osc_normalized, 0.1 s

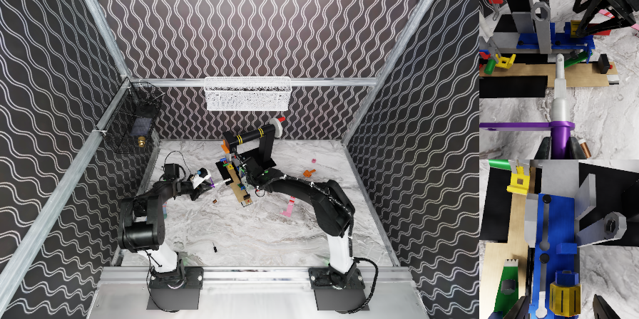R 406 11 97, 61 12 -78, 43 -88 20, 54. L 354 209 106, 38 -76 -53, -90 -43 -2, 16. Camera -125 62 900, 63 0 -78, 0 -100 0

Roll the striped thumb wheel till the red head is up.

[0.004, -0.011, 0.004, 0.091, 0.048, 0.002, -0.15, 0.000, 0.000, 0.000, 0.000, 0.000, 0.000, 1.00]
